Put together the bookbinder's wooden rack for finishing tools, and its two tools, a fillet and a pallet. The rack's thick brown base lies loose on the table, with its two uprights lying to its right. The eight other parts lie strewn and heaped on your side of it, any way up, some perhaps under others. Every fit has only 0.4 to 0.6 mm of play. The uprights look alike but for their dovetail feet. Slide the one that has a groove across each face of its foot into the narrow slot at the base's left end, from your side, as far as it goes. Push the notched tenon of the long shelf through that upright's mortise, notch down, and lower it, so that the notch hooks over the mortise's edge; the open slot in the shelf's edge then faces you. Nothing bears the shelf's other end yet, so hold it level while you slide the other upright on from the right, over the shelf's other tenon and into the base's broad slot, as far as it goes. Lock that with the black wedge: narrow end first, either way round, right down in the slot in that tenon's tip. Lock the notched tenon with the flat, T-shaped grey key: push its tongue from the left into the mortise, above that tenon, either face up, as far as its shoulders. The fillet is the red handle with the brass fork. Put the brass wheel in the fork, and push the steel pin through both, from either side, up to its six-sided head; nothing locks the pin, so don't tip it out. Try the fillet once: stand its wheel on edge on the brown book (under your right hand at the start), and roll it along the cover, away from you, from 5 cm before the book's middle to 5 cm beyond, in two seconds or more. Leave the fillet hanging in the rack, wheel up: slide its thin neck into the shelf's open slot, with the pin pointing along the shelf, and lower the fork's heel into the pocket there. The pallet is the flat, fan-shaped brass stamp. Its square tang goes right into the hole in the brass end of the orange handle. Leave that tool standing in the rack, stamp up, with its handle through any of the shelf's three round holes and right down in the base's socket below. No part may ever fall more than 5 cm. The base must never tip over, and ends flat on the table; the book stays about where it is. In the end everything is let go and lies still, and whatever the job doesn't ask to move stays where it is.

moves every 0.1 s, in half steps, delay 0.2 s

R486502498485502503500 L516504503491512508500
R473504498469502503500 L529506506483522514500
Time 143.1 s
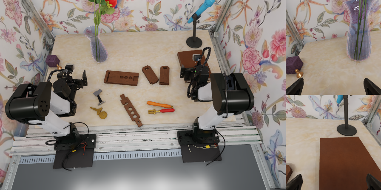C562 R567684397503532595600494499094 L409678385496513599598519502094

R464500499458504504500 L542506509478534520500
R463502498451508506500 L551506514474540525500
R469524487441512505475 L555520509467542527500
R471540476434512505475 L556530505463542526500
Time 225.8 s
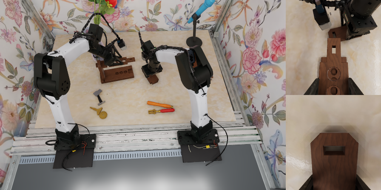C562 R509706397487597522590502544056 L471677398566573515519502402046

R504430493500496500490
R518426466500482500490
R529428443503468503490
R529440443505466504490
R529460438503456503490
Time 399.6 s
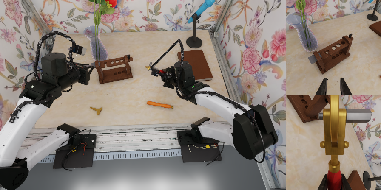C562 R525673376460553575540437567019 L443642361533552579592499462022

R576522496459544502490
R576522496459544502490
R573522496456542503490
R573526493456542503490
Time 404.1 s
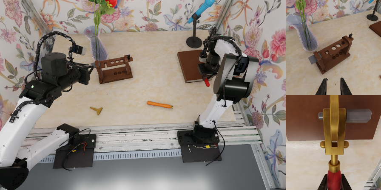C562 R584689376506600495599495512019 L443642361533552579592499462022

R498524499
R499524502
R496526502
R496526502
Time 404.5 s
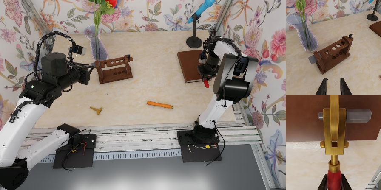C562 R584691375506600495599495512019 L443642361533552579592499462022

R497526500
R497524500
R497524500
R497524500
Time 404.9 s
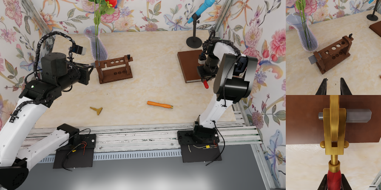C562 R584693375506600496599495512019 L443642361533552579592499462022

R496524499
R496522499
R497522497
R498522499
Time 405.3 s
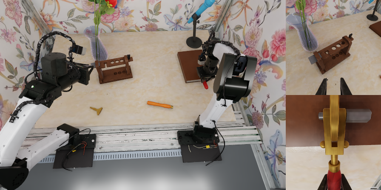C562 R584695376506600496599494512019 L443642361533552579592499462022

R497522497
R496522499
R496522499
R497524497
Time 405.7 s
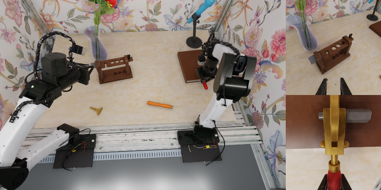C562 R584696376506600496599494512019 L443642361533552579592499462022

R497524495
R495522493
R496522492
R496522492
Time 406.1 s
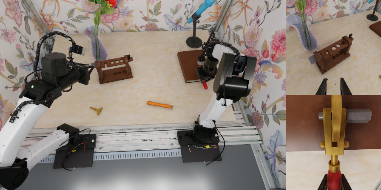C562 R584696377506600498599494512019 L443642361533552579592499462022

R495522491
R495522491
R500500500500500500490
R500500500500500500490
hold
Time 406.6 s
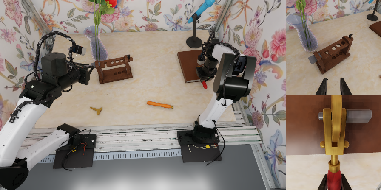C562 R584697378506600500599494512019 L443642361533552579592499462022

hold
R498500506
R498502514
R498502522
R497502526
R497500526
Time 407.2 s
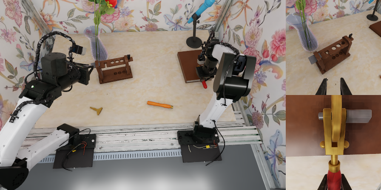C562 R583697379506600500599494513019 L443642361533552579592499462022

R496500523
R498500522
R496500520
R496500520
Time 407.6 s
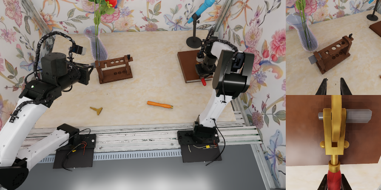C562 R583697384506600501599494514019 L443642361533552579592499462022

R496500520
R496500520
R497500519
R497500519
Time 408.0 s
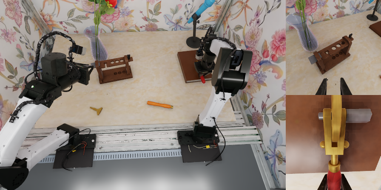C562 R583697388505600502599494514019 L443642361533552579592499462022

R497500519
R497500519
R497500519
R497500519
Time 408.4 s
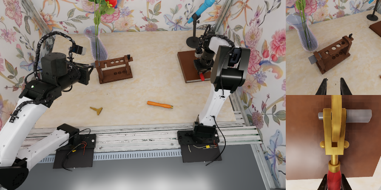C562 R582697393505600502599495514019 L443642361533552579592499462022

R497500519
R497500519
R497502519
R497502519
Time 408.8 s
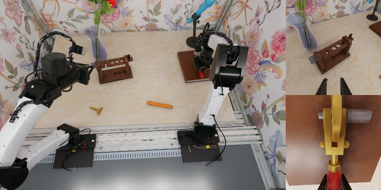C562 R582697396505600502599495514019 L443642361533552579592499462022

R497500519
R497502519496504499490
R497502519496504499490
R499502517496504499490
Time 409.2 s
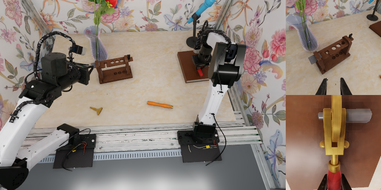C562 R581697400505600502599495514019 L443642361533552579592499462022

R498502514496504499490
R499502510496504499490
R499502510496504499490
R498502512496504499490
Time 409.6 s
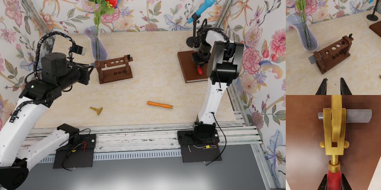C562 R581697404505600502599495514019 L443642361533552579592499462022

R500502513496504499490
R499502507
hold
R501502496495504496490
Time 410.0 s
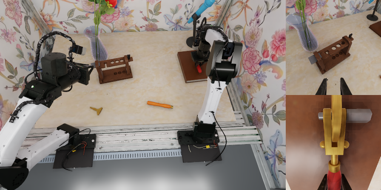C562 R581697406505600502599495514019 L443642361533552579592499462022

R501502496497504497490
R501502496
R501502496
R503502497
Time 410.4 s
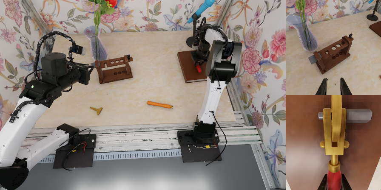C562 R580697406505600501599495513019 L443642361533552579592499462022

R503502497
R503502497
R503502497
R503502497
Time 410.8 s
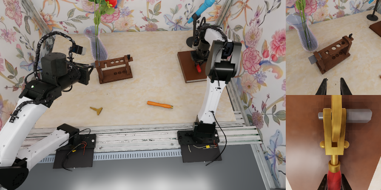C562 R580697406506600501599494512019 L443642361533552579592499462022

R503504497
R503504497
R500502497
R500502497
R500504497
R500504497
R500502497
hold
R500502497
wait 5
R494474495
R488446490503498503490
R464444475515498504490
R440448466528498507490
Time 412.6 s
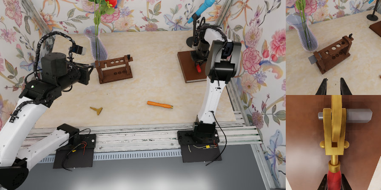C562 R580697404506600499599494512019 L443642361533552579592499462022

R422448466538496508490
R408448488551494511490
R403448510559496513490
R407446527565498515490
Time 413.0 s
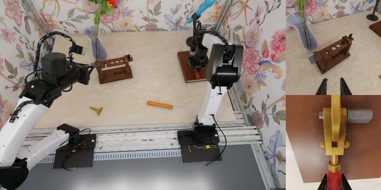C562 R572696391507600499599493514019 L443642361533552579592499462022

R405440535568500518490
R403440541570500519490
R404440540569500521490
R400438542570500522490
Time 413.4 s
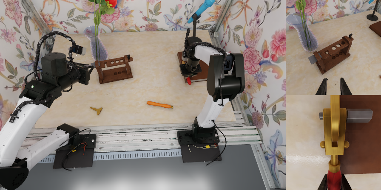C562 R558697384505598518599493516019 L443642361533552579592499462022

R399434543570502522490
R399430546570502522490
R396426549572502523490
R395426551572504523490
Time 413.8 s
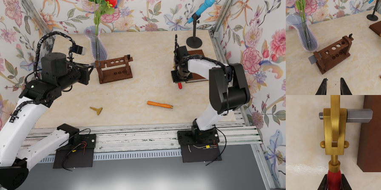C562 R546698379501595532598493517019 L443642361533552579592499462022

R394424549572504523490
R398420550569504526490
R405416554568506528490
R407412555565506528490
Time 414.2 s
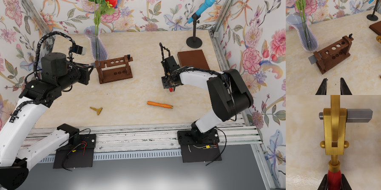C562 R533700376498588548598491520019 L443642361533552579592499462022

R405410554564506530490
R404412550561506530490
R405420545558506530490
R417426543551506530490
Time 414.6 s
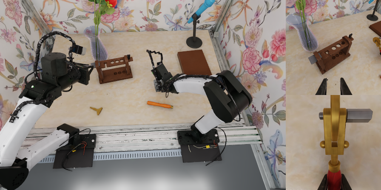C562 R522697377495578562598490520019 L443642361533552579592499462022

R427426543547506528490
R436422543544506529490
R435422540542506530490
R421424535545504530490
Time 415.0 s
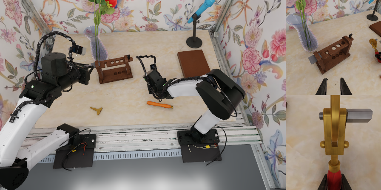C562 R514697377494570571598489519019 L443642361533552579592499462022

R409426534547502531490
R413426532545502530490
R419418534543502533490
R419420531537500536490
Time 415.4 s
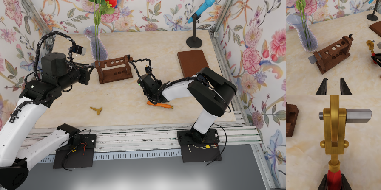C562 R508698377493562578597487519019 L443642361533552579592499462022

R419422529536500535490
R406422528537498536490
R394422527540496536490
R397424526537496536490
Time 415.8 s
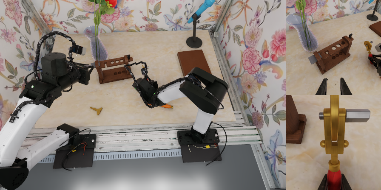C562 R503697377493554584597486518019 L443642361533552579592499462022

R405424523535496537490
R415426520530496536490
R421428517529496534490
R409428518531494534490
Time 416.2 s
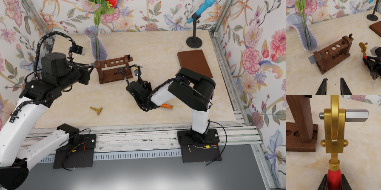C562 R494696378490545589598487517019 L443642361533552579592499462022

R399428518534494534490
R401428516534494534490
R412430512530494533490
R423430511527494530490
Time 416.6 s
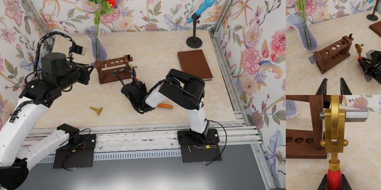C562 R484695379488535593598488517019 L443642361533552579592499462022

R426432511524494531490
R414432512528492532490
R404432511532492530490
R409432510531492528490
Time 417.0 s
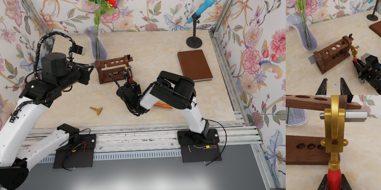C562 R477695380487527595598489517019 L443642361533552579592499462022

R417432506527490527490
R429434503524490528490
R432434506524492528490
R427434507524492528490
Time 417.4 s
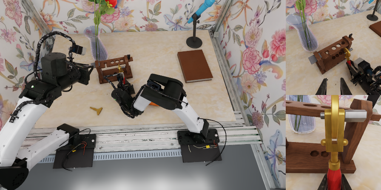C562 R469695381485518597598489518019 L443642361533552579592499462022

R424434507525492526490
R427434507525490526490
R442436504521492525490
R449436502519492524490
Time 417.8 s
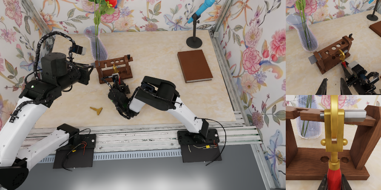C562 R462694382483511598598490518019 L443642361533552579592499462022

R452436501518492523490
R451436503518492523490
R457436501515492523490
R459436502515492523490
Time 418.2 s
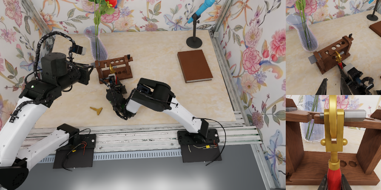C562 R458694382483507598598490518019 L443642361533552579592499462022

R459438502516490524490
R453436503516490524490
R455436504516490524490
R461438504515492523490
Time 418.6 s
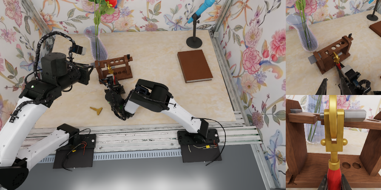C562 R457694382483505598598491517019 L443642361533552579592499462022

R466438503513490522490
R470438501512490520490
R472438500512490520490
R472438500512490520490
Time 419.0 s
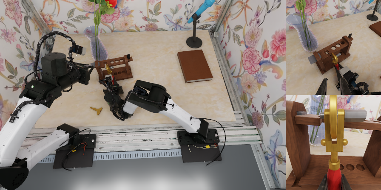C562 R455694382483503598598491517019 L443642361533552579592499462022

R472438500510490522490
R474440499510492522490
R482446500509494520490
R492456501507498516490
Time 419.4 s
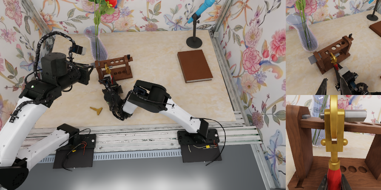C562 R453692383480502598598492520019 L443642361533552579592499462022

R497466500504500514490
R500474500502500510490
R500478500502500507490
R500482500501502506490
